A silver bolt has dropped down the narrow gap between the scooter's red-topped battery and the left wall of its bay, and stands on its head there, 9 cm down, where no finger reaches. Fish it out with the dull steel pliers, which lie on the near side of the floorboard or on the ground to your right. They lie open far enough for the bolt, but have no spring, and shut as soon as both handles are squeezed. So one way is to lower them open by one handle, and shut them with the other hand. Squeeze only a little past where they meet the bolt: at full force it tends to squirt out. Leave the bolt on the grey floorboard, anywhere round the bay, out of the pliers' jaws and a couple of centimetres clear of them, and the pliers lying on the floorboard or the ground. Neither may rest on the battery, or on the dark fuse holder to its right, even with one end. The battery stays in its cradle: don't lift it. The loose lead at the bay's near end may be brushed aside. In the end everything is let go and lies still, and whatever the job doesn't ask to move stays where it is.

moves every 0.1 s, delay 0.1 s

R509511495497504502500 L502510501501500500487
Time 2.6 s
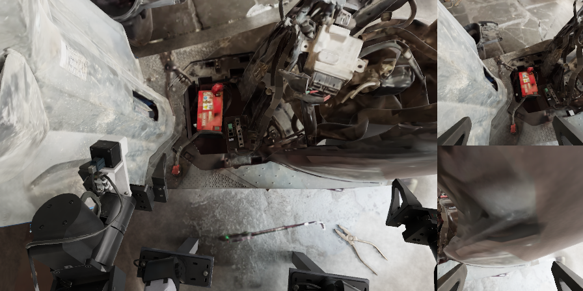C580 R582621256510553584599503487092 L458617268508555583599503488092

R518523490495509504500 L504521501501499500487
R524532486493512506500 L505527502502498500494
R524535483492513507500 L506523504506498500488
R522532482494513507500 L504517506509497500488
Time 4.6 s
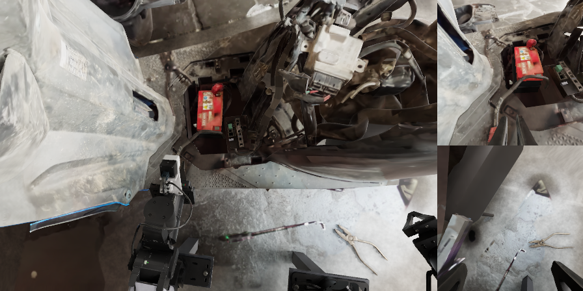C580 R615673230527584547560524424092 L468669268505551586600503492006

R521534490499515507500 L501501510510495497500
R521535490499516507500 L499487511511496497500
R521535490498516507500 L499480510511497497500
R521536489498516507500 L499483508509497497500
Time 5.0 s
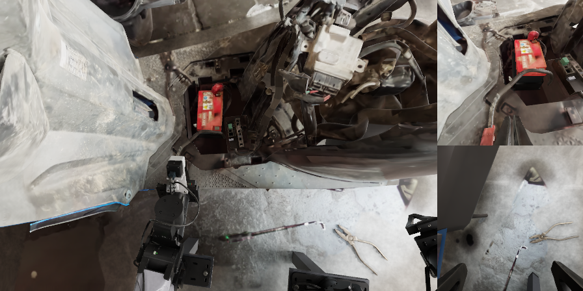C580 R621685227524588541545527415092 L468673269504550587600503494005

R520537488498516506500 L499488505507497498500
R519539487498516507500 L499490504506498498500
R517540486497516507500 L499492503504498499500
R517540486497516507500 L500495502
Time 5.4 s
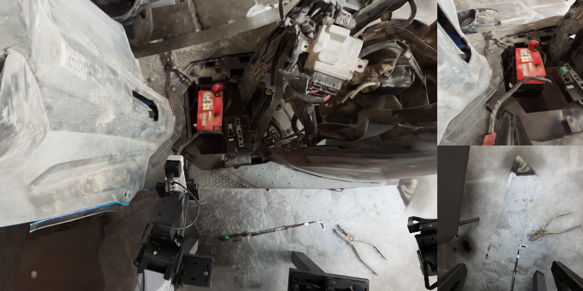C580 R627697223522591535530528409092 L468671271503546589600502496005

R516541485497516506500 L500497501
R515541484497517507500 L500498500
R514541483497517506500
R514540483496517506500
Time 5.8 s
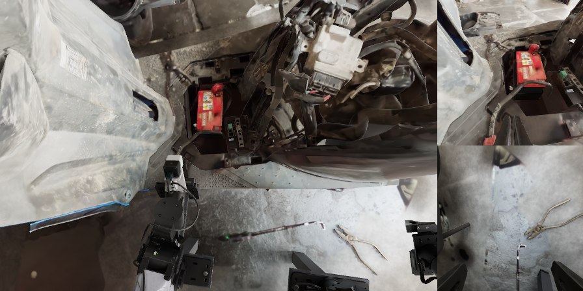C580 R630712217518594528513526404092 L468669271502544590600502497005

R513526488497512503500
R514524488497512503500 L500502500
R517526486498513503500 L500502500
R516535481497515506500 L500502500
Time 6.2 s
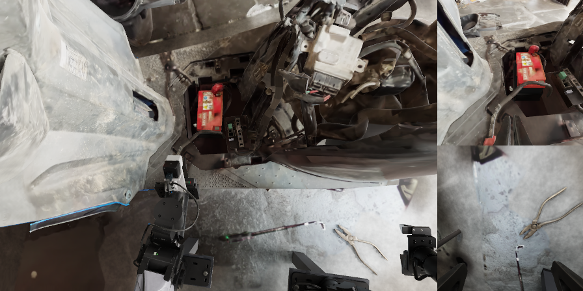C580 R632721213516596523500524403092 L468669271502544590600502497005

R510527484497512505500
R508526484497512505500
R509528482497513505500
R508537478497515508500
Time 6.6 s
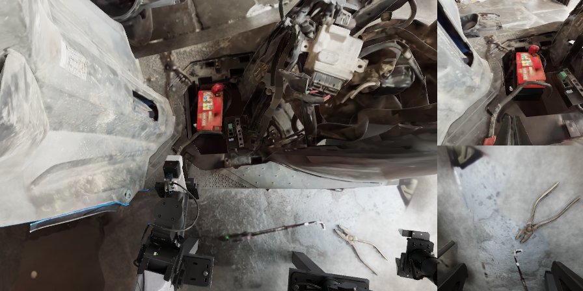C580 R634731208512597520487521403092 L468669271502544590600502497005

R505540473496516510500
R502539472496516510500
R502538473497516510500
R499526481497511507500
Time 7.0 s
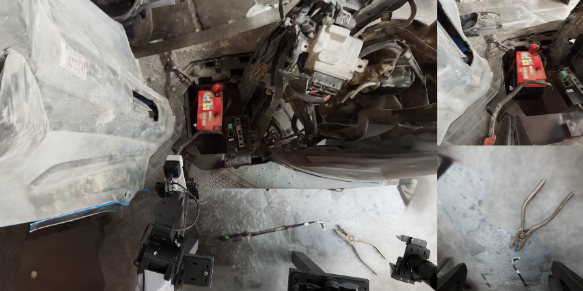C580 R637744199507598516470517406092 L468670271502544590600502497005

R496527480497511508500
R493529478498512509500
R493537474498514511500
R490528478498511510500
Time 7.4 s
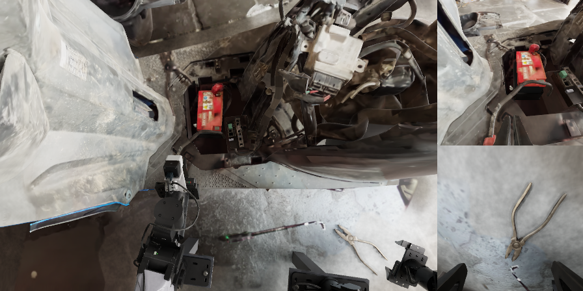C580 R638753193504599514459515410092 L468670271502544590600502497005

R487527479498511511500
R484529479499512512500
R481535477499513514500
R476529481499511514500
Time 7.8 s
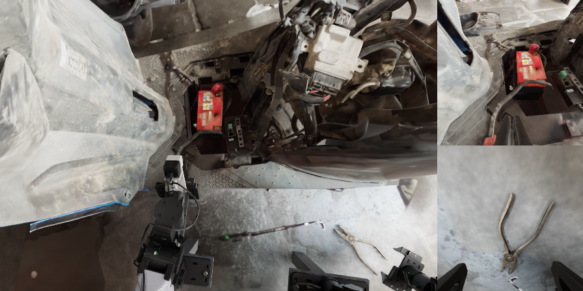C580 R640762185502599513448512416092 L468670271502544590600502497005

R473523485500509514500
R474519489500508513500
R474519490500507513500
R472517491500507513500
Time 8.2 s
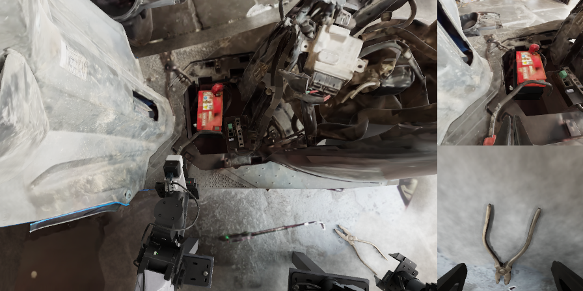C580 R638768181499599513441510420092 L468670271502544590600502497005

R472515492500506513500
R474512495500505512500
R475511496501505512500
R474510497501505512500
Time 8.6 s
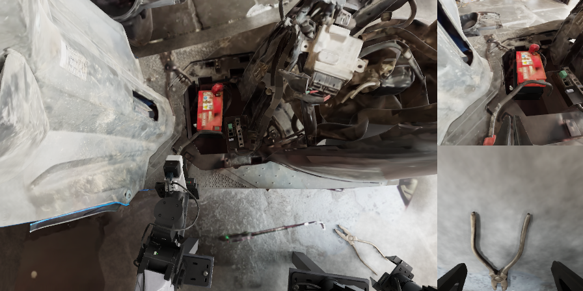C580 R637772178496599513437508423092 L468670271502544590600502497005

R474510496501505512500
R473510497501504512500
R474508499501503511500
R475506501501502511500
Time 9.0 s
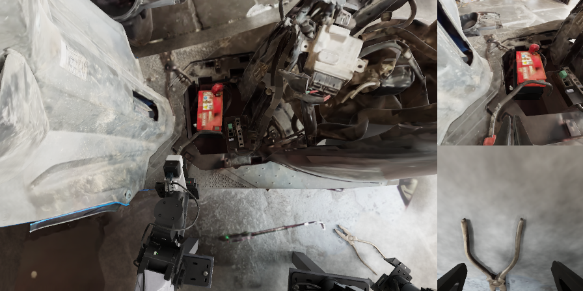C580 R636774176495599514434507425092 L468670271502544590600502497005

R476504502501502510500
R477503503501502510500
R477503503501502510500
R477503503501501510500
R478503502501501509500
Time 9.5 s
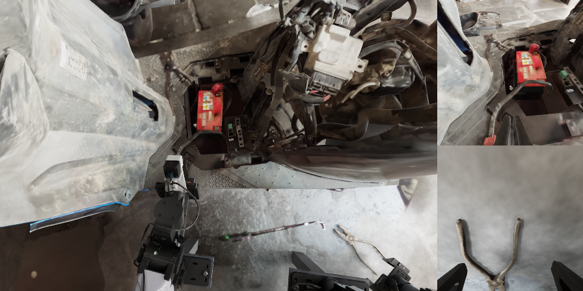C580 R634775176493599514433506426092 L468670271502545589600502497005

R483501502500501507500
R489500501500501505500
R495499500
hold
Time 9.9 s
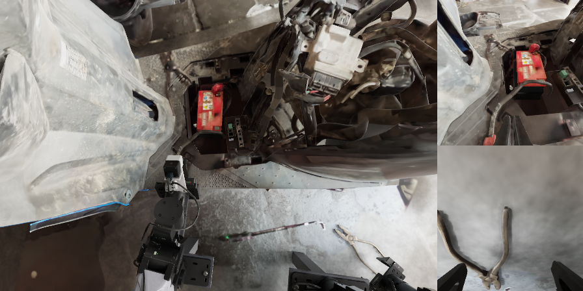C580 R630775176486598515432502426092 L468670271502545589600502497005

hold
hold
hold
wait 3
R502507503500500500460
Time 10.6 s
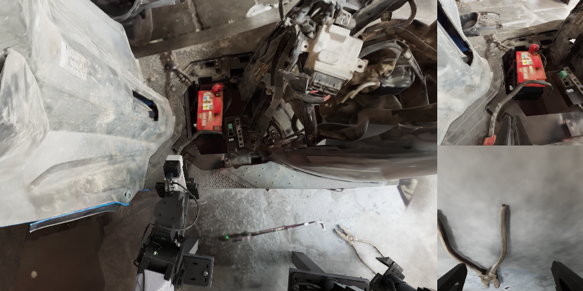C580 R629775176486598515432501426092 L468670271502545590600502497005

R502513506501500500460
R501515507501500501465
R498513507501500501482
R499510507501500500490
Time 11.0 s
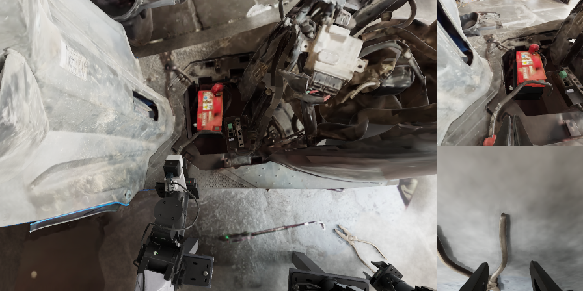C580 R629779176485598515431501427037 L468670271502545590600502497005

R500509507
R501509507
R502509507
R503509507
